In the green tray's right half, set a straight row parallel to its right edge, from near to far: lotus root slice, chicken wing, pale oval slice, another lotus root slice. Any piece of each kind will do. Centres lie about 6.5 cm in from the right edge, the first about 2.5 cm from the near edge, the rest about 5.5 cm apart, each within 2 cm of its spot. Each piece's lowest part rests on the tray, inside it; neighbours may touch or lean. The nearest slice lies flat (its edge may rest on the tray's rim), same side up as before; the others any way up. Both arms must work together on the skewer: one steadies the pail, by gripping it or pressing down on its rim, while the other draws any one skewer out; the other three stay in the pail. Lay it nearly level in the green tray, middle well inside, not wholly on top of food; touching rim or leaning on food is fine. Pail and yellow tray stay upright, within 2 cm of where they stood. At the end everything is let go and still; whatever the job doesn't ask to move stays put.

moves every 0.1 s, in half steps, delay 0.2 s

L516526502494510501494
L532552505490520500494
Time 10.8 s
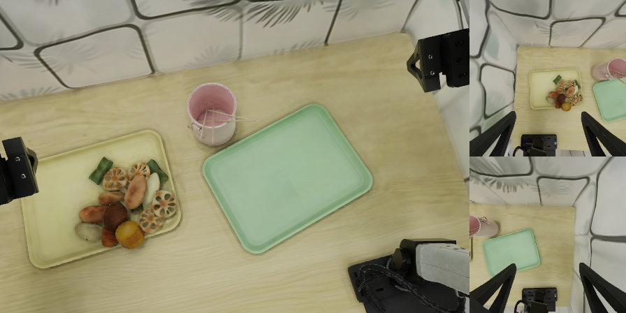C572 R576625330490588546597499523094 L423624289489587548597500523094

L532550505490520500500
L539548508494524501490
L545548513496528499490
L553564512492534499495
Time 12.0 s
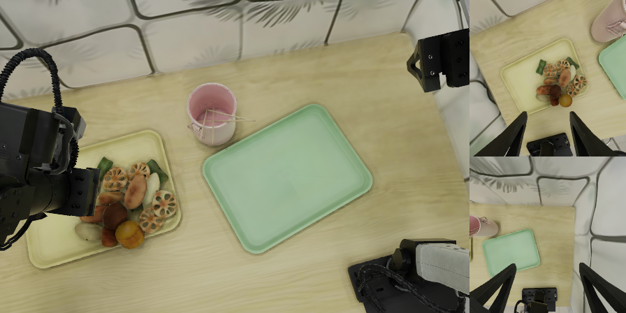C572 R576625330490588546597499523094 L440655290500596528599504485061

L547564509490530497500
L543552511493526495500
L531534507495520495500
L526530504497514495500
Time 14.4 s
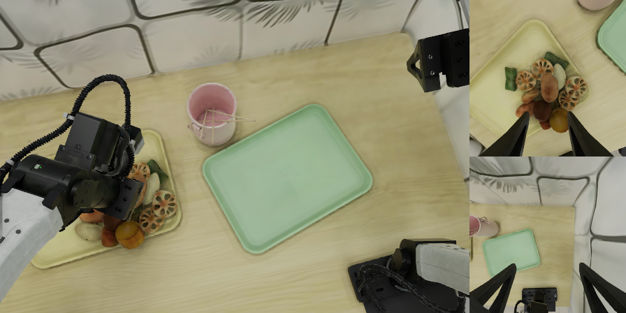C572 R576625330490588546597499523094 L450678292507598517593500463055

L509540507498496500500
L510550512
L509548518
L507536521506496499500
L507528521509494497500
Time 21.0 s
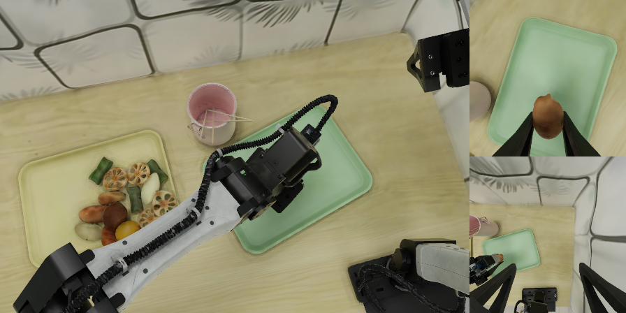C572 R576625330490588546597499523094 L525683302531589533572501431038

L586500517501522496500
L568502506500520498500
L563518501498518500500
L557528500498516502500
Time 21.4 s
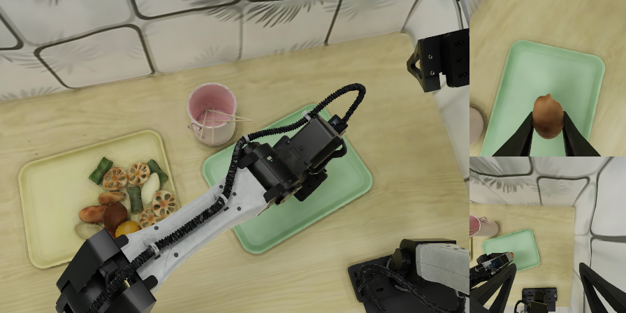C572 R576625330490588546597499523094 L536683307535588533567501426038

L560532505498516500500
L545530497496514501500
L532530491496512501500
L526526490498510500500
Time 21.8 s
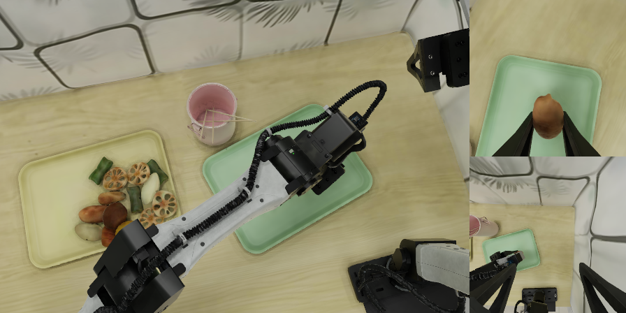C572 R576625330490588546597499523094 L545687310536588531564501423038

L524526489498508498500
L526524492498508498500
L525516494501508496500
L525512496501508494500
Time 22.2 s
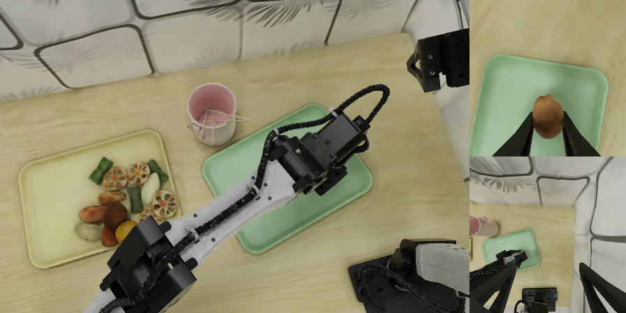C572 R576625330490588546597499523094 L546692310535589529563501422038

L523510493501508494500
L523514493501508494500
L523520493501506494500
L521520493501506494500
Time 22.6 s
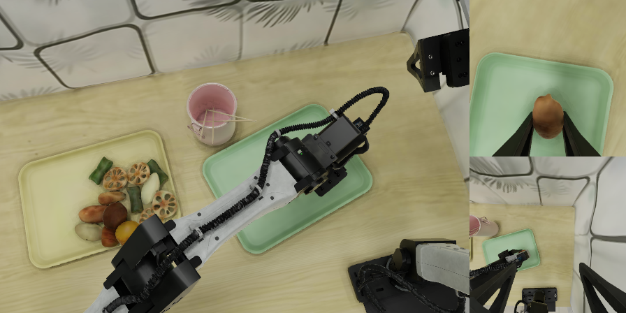C572 R576625330490588546597499523094 L546694310535589529562501422039

L519518493501506494500
L518518491501506496500
L518516491501506496500
L518512491501506496500
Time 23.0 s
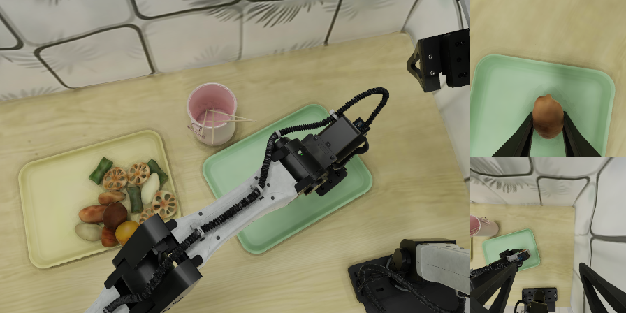C572 R576625330490588546597499523094 L547694310535589529562501422039

L516514490501506496500
L514512490498506498500
L509510493498506498514
L506502499500504498507
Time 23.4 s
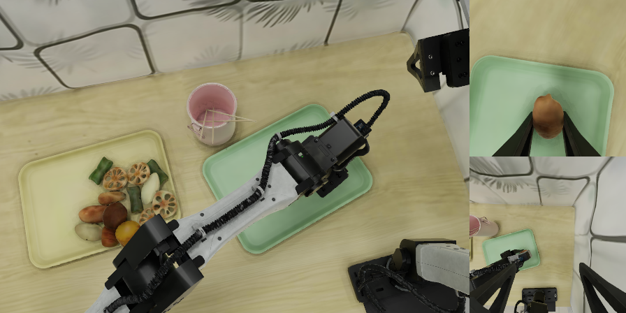C572 R576625330490588546597499523094 L548695310537588529562500421039

L502502498
hold
hold
hold
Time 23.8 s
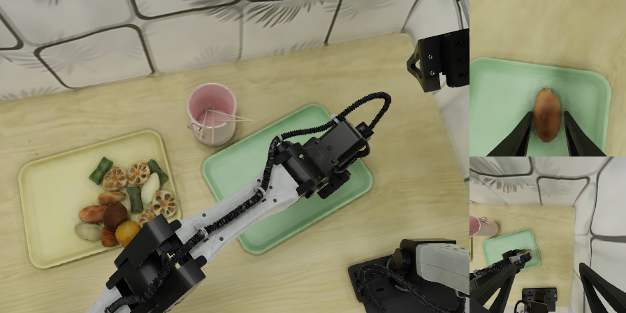C572 R576625330490588546597499523094 L549696309538588528560500420046

hold
hold
hold
hold
hold
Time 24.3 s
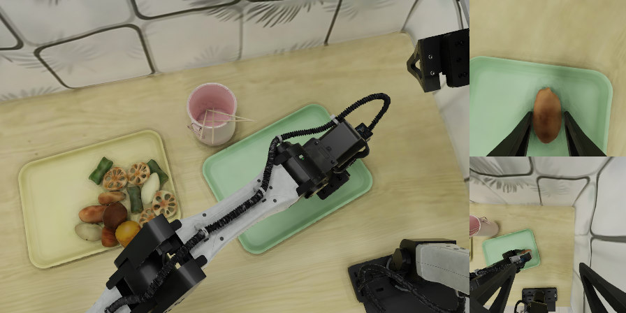C572 R576625330490588546597499523094 L549697309538588528560500420046

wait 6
L493476495
L483452489
L482422485500498500500
L480390485
L466376473502482500500
L453368463502468498500
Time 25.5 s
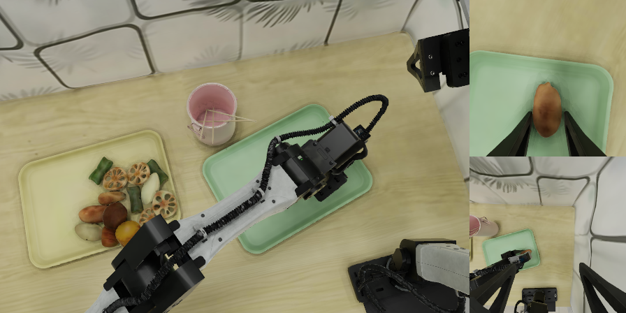C572 R576625330490588546597499523094 L547696307536589527560500420046

L436392452502454500500
L422426452501444504500
L413462457499438506500
L411480462499434508500
